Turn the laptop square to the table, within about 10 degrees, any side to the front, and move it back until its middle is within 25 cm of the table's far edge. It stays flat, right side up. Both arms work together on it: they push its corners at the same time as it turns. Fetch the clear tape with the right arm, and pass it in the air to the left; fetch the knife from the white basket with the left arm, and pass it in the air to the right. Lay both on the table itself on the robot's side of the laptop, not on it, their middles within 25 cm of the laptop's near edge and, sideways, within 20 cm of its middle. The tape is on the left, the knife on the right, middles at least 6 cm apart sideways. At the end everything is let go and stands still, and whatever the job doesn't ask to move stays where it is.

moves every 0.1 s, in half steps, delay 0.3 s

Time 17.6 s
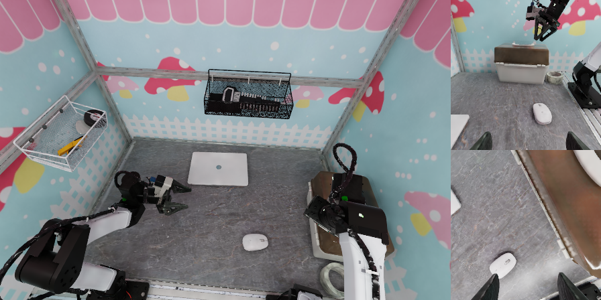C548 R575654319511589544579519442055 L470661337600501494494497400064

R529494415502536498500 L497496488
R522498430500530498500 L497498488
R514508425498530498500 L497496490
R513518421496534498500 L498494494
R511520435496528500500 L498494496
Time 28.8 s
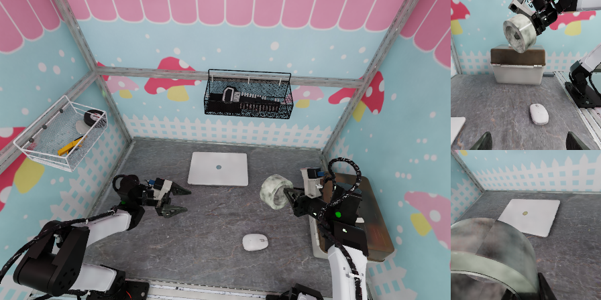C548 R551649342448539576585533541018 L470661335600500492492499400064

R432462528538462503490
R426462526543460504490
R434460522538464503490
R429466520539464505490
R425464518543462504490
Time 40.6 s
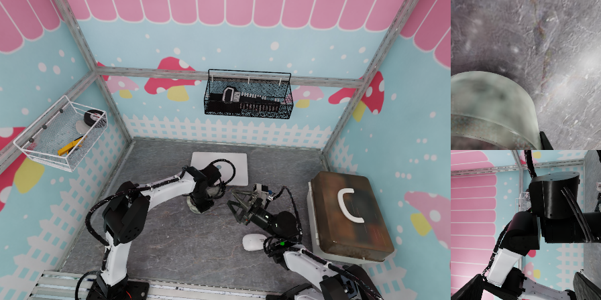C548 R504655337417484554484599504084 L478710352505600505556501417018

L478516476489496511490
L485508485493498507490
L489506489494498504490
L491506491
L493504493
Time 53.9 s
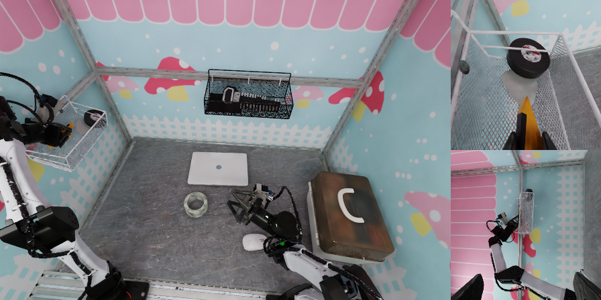C548 R504655337417484554484599504084 L363618381504558581596519482022

L582446471516518503490
L596452478514522503490
L609458479510526501490
L611454479512524501490
L608454475514522499490
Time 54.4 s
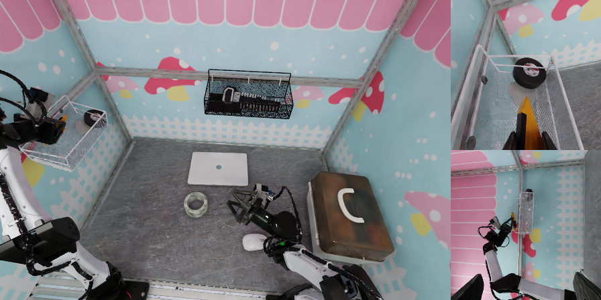C548 R504655337417484554484599504084 L369609376502550587596523484022

L608458475514522497490
L576456478514514497490
L571460482511510487490
L577468484506506475490
L577474484504506472490
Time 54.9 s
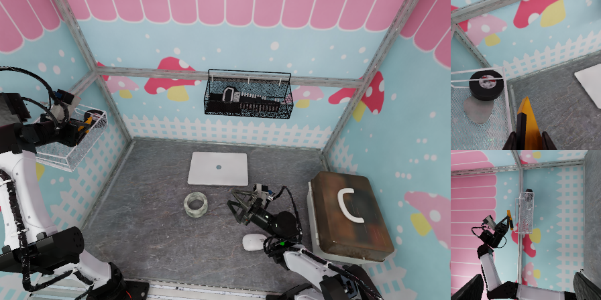C548 R504655337417484554484599504084 L389608374517551584593521469022

L587474483503506466490
L585474483505502459490
L591478484502502454490
L593476488504502450490
L590472492504502448490
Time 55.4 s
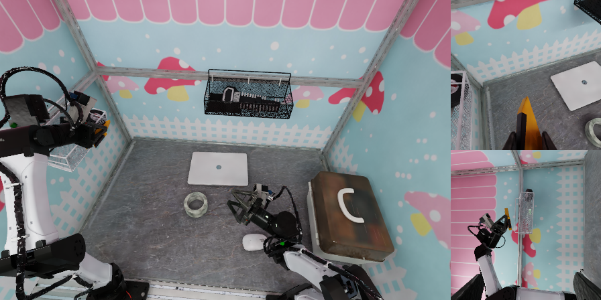C548 R504655337417484554484599504084 L403612373529553580593505464022

L592472492503502444490
L594468494505504443490
L596466492505504441490
L596460492507504441490
L594456492507504439490
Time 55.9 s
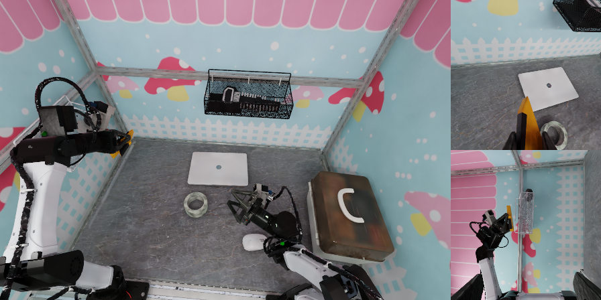C548 R504655337417484554484599504084 L420620371543554573590473466022

L592454492507504437490
L592452492507506437490
L592450492507506437490
L592448492509506435490
L590446491509506435490
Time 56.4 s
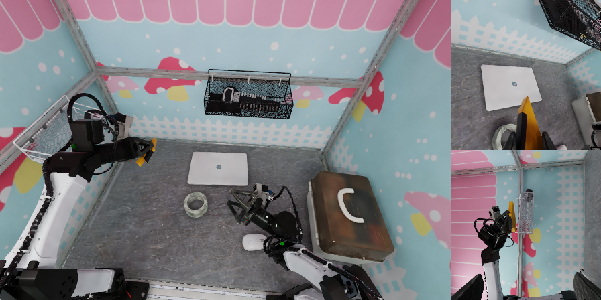C548 R504655337417484554484599504084 L438628370559546567577442472022

L587442489508506433490
L585434487510506433490
L583432485510506431490
L579432485510504431490
L575430486510502431490
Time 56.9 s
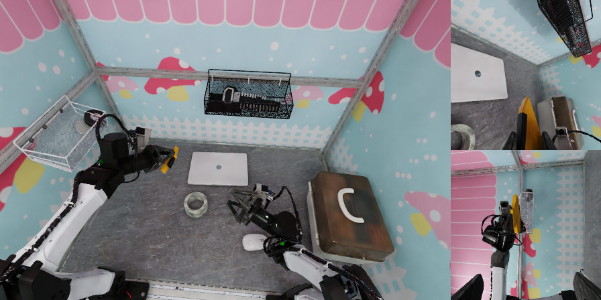C548 R504655337417484554484599504084 L456637369572533561554418481022

L571430486508502429490
L569436488508502429490
L568448492504502429490
L565452491502502428490
L559458489501504438490
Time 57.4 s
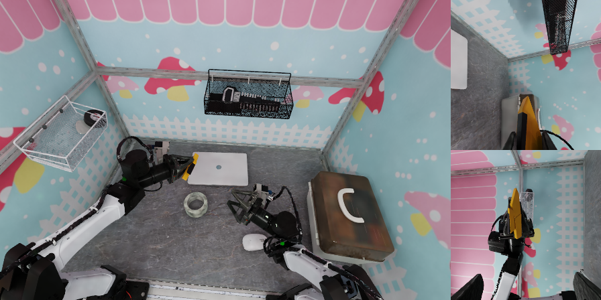C548 R504655337417484554484599504084 L473642365581514557524403490022

L549460488502504448490
L537460489504504457490
L529460490507502465490
L521464490508502473490
L517466491508502479490
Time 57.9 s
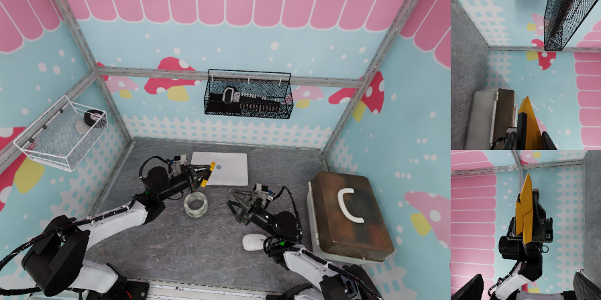C548 R504655337417484554484599504084 L487651363584500554498400503022

L511464491509504483490
L509466493509504485490
L509468491509504487490
L511470491509504487490
L511470489509504489490
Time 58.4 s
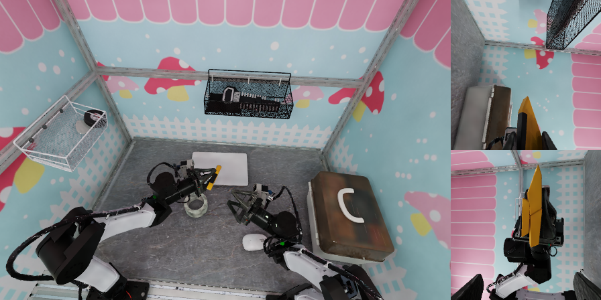C548 R504655337417484554484599504084 L492655363584497554492401508022

L511470491509504489490
L507468493509502489490
L505464494511502489490
L503460494511502487490
L501458494511502487490
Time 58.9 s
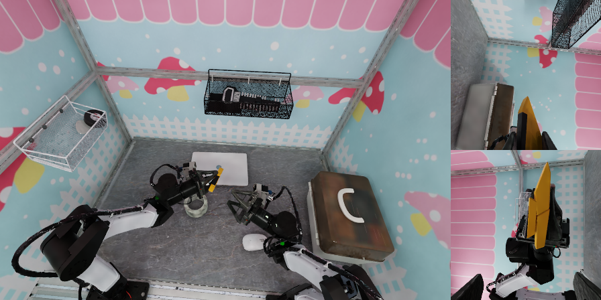C548 R504655337417484554484599504084 L494658362585499552493401510022

L501458494511502487490
L501458494513502487490
L502456496513502487490
L502460496511502489490
L502468496509502491490
L502478498505502494490
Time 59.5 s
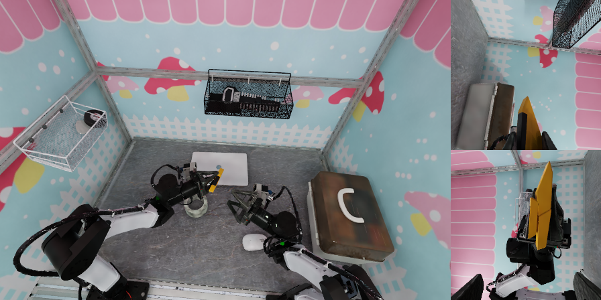C548 R504655337417484554484599504084 L494657362585498552492401510022

L502484498
L502490498
L502494500
L502496500
hold
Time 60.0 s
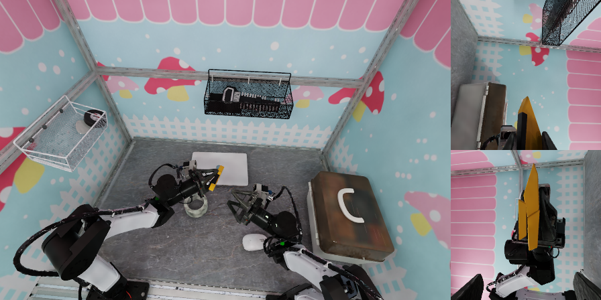C548 R504655337417484554484599504084 L494654362585492552487401506022

L500496500
L500496502
hold
hold
hold
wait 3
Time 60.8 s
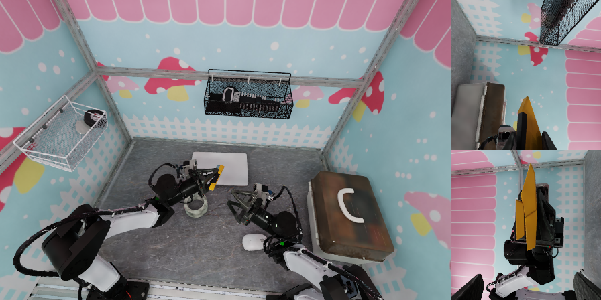C548 R504655337417484554484599504084 L494653362585491552487401505022

R489504517494504499500
R481508534486508497500
R462490547490506499500
R448466553496504502500
R463468539
R469476533
R472486530500504500500
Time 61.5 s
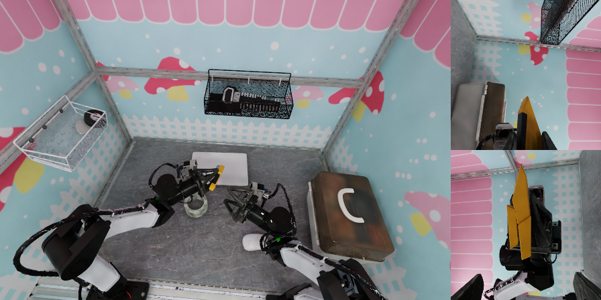C548 R500655340417487554484599499084 L494653362585492551487401506022

R462486529500500500500
R460484525502498500500
R473484518
R487488513
R497492508502502500460
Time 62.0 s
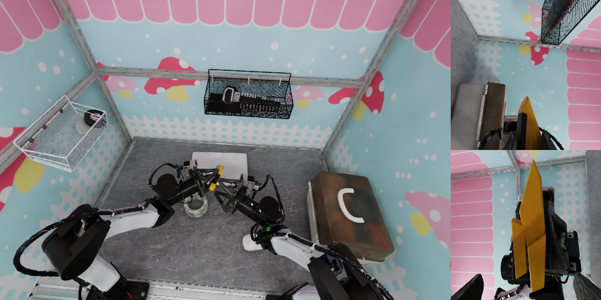C548 R492652346417487553483599499084 L494653362585492551487401506022

R499494508502504500460
R499494508502502500460
R499494506502502500460
R498494504502502500464
R500490502504502500470
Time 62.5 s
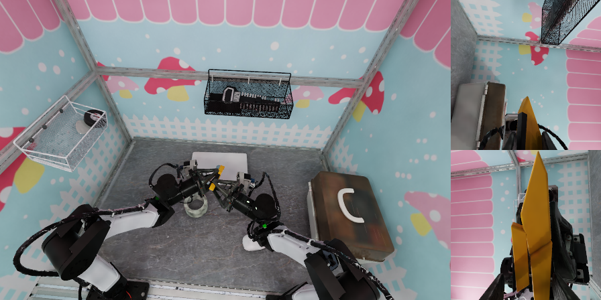C548 R490651347416486553483599499041 L494653362585492551487401506022

R500492502504502500470
R502492502504502500470
R502492502 L500502498500500502533
R502492502 L500502498500500502533
R502492500 L500502498500500502526
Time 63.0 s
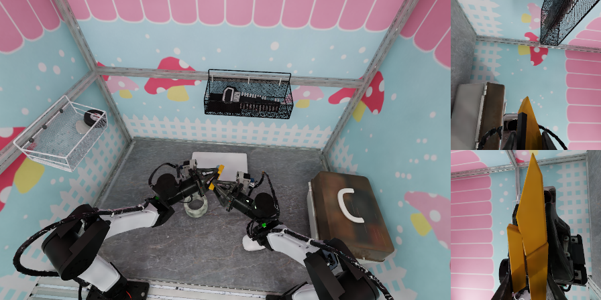C548 R489651347416487553484599498031 L494653362585492552487401506022

R502498496
R500500496
R500500496
R508516481498490496490 L491500483500508502500
R517532468497484490490 L481500467500516500500
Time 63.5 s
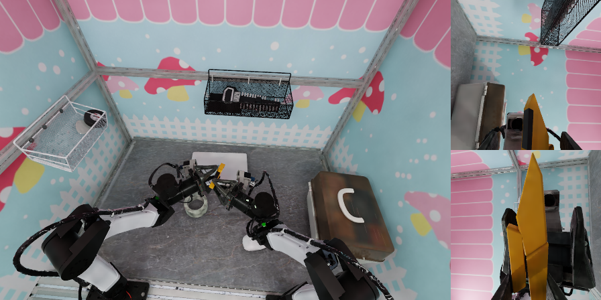C548 R489650348417486554484599501031 L494653362585492552487401506054

R527560466490484481490 L459514465501512508500
R536582471486490473490 L440536475502504518500
R536594475483492469490 L429550486502498524500
R526584478486494475490 L445550491502498522500
R526572480487494465490 L455544492508500527500
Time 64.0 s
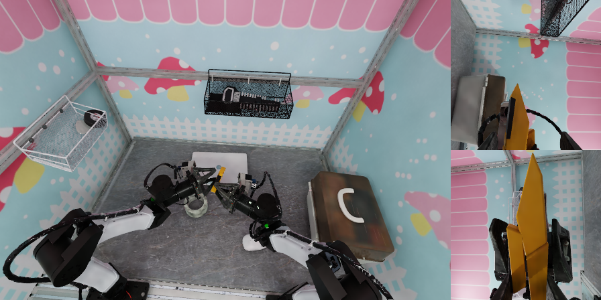C548 R492655346414491551489599498031 L491652358588493547489401505054

R528558480490494457490 L461538489517502535500
R531552481494492448490 L455532490523504540500
R525550486493490444490 L453532488526504544500
R521560488491488443490 L455538488526504546500
R523570484489490441490 L455542490526504548500
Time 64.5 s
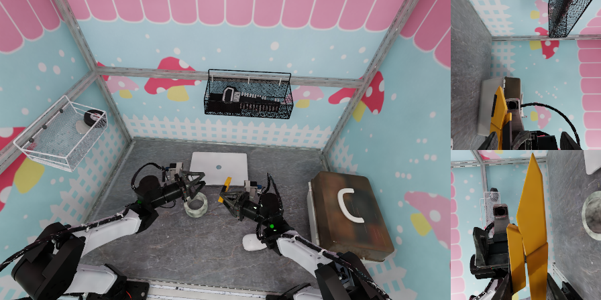C548 R497667343414512550509599492031 L481656356588502548503400497054

R525572486489492441490 L455538492528504548500
R527568488489492441490 L453534494528504548500
R525564490491492443490 L455526494530504546500
R525568492489492443490 L455520496532504545500
R523578490485492441490 L455518496532504545500
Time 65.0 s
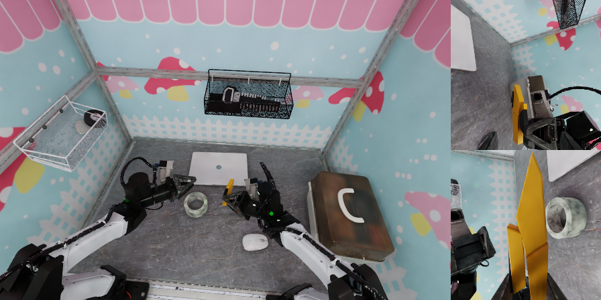C548 R501673343421540545541591492031 L472658354586515548529407478054

R523578490485494441490 L455518496532504545500
R525572490485494441490 L454518498532504545500
R527568490487494441490 L454518498532504545500
R527568492487494441490 L454516500532504547500
R527568490487496441490 L452514500532502547500
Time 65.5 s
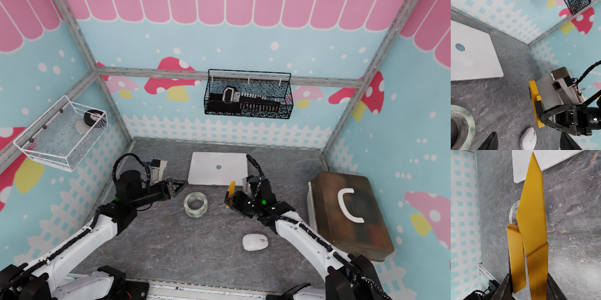C548 R504681344436565541569572493031 L463660352581527551551424460054

R529568490487496441490 L450514502532500547500
R531566489487496441490 L448514504532498547500
R531564491487496441490 L448514504532498547500
R531562489487498441490 L448514506532498547500
R531562489485498441490 L448512506534498547500
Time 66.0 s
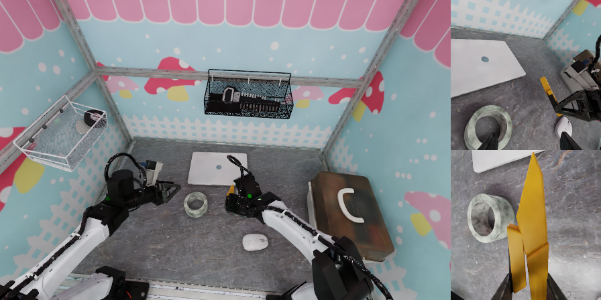C548 R505690344459584536589545495031 L456661351575536555566450444054

R533560487485498441490 L448510506534498547500
R514556497490496453490 L450508506530496542500
R494552504493494464490 L452510504525496536500
R492552505496496476490 L460512503516494527500
R496554504497500484490 L468516501507494517500
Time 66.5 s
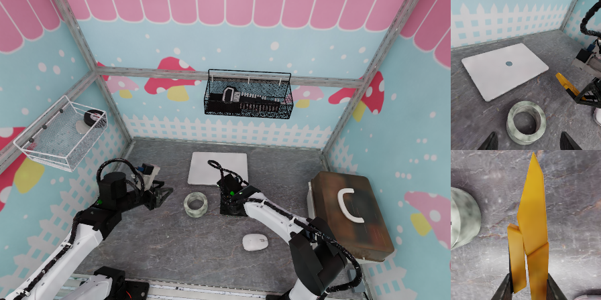C548 R505700345486594531599516498031 L448661350565542563574482435054

R510556499497502488490 L478522502501494512500
R514556497497504490490 L482524503497494506500
R517556491495504492490 L486526503494494504500
R522556480491504489490 L488526503494494502500
R524552478489502489490 L488526503492494503500
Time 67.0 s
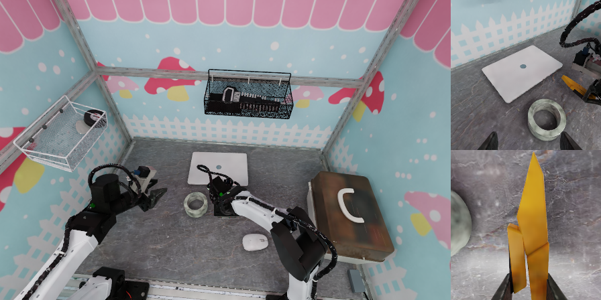C548 R502707348493595531600507502031 L443659350560541569575500434054

R526548476489502487490 L488524505494494502500
R528546474489504487490 L490518505494494502500
R528546472487504487490 L494514504
R528546472487504487490 L498508502
R528544474487504487490 L500506502
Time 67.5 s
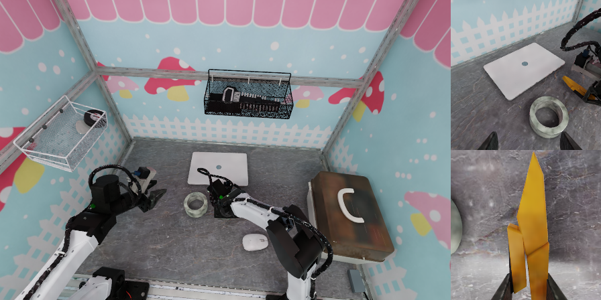C548 R502711348494595531600506502031 L442661350559542569576500435054

R526540474489504489490
R524534476489504489490
R524532478489504489490
R522530478489504489490
R522530478489504489490
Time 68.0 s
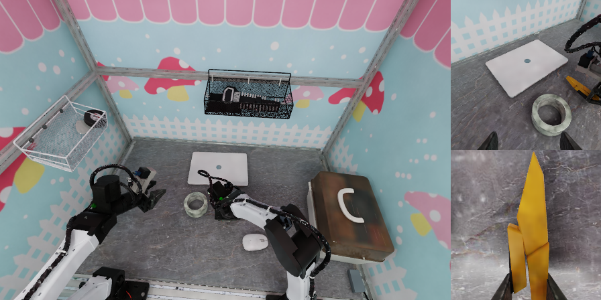C548 R503714347495595529600504502031 L441662351557544570577500437054

R522526478491504491490
R519518482493502493490
R511508489496502496490
R504500498
hold
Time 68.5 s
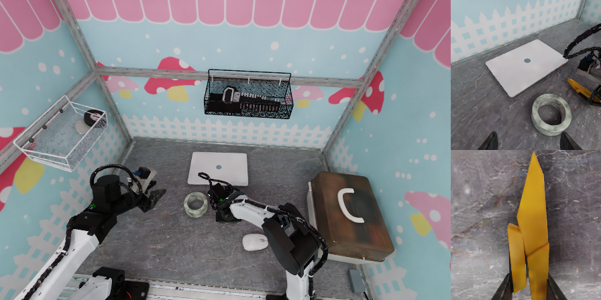C548 R505717345498596526600501502031 L441663351557544569577500437054

R500498500500502500530
R500498502500500500530
R498498502500500500525
hold
hold
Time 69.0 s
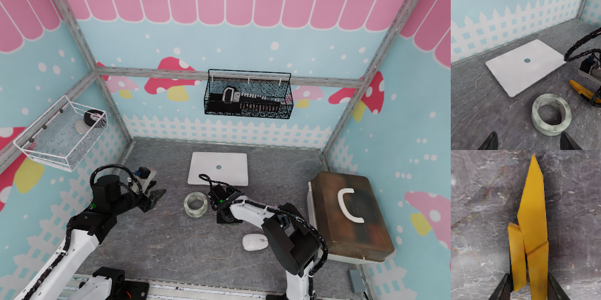C548 R506717344500597525600500501046 L441663351557544569577500437054

hold
R496498502
R508486497502500496500
R517474491501502490500
R520442494509500491500
R514408499518498497500
R526380494526496502500
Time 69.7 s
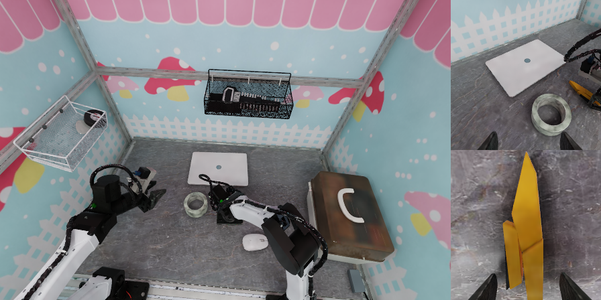C548 R507718343502597524600498501059 L441663351557544569577500437054

R539364485528496504500
R561376467526496502500
R580398449520496496500
R580418447518496497500
R571424456518498498500
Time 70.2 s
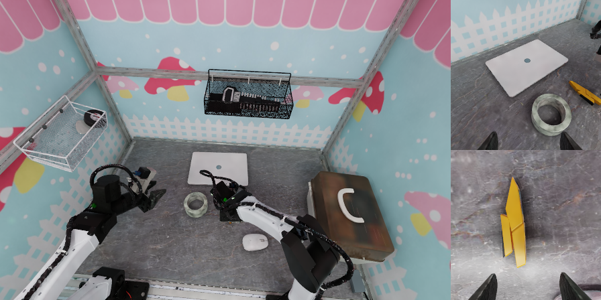C548 R511701342502594535600498501059 L441663351557544569577500437054

R554440471518500502500
R539454483514500503500
R525476490508500501500
R518490495
R514496497
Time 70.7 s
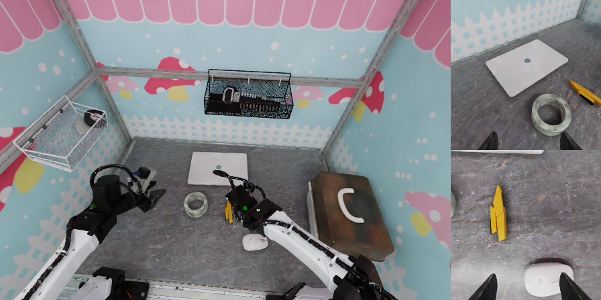C548 R522684334500588547600500501059 L441663351557544569577500437054

R512496497
R510496497
R510496497
R508494499
R504494502
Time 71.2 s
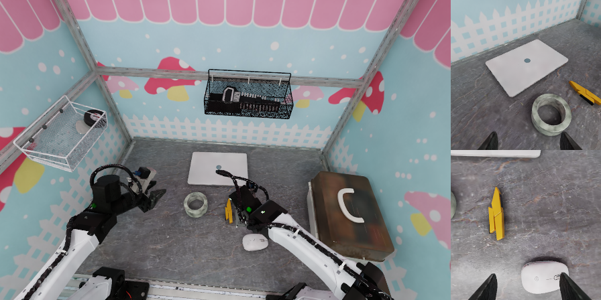C548 R523683333500588548600500501059 L441663351557544569577500437054

R500496502
hold
hold
hold
hold
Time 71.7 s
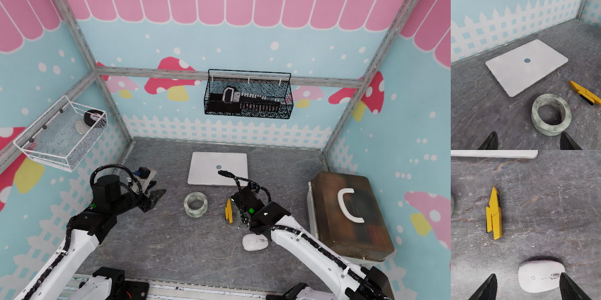C548 R525682333500587549600500502059 L441663351557544569577500437054

hold
hold
hold
hold
hold
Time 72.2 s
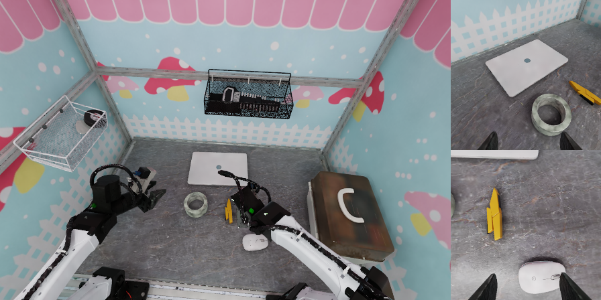C548 R524682333499587549600500502059 L441663351557544569577500437054

hold
hold
hold
hold
hold
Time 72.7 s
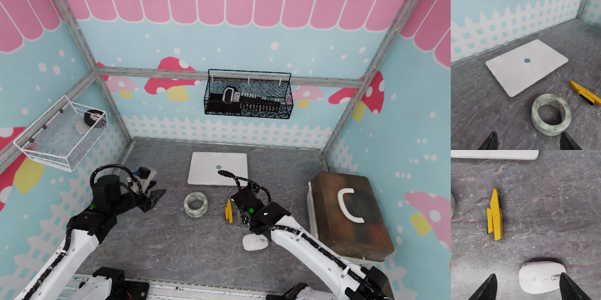C548 R524682333499587549600500502059 L441663351557544569577500437054

hold
hold
hold
hold
hold
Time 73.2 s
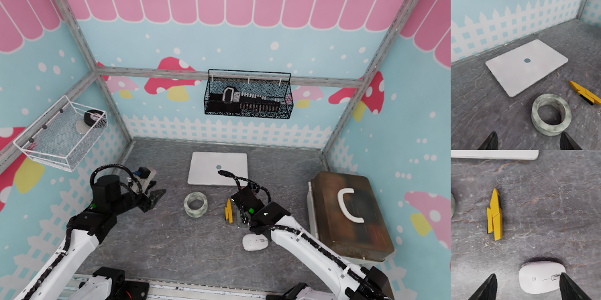C548 R524682333499587549600500502059 L441663351557544569577500437054

done
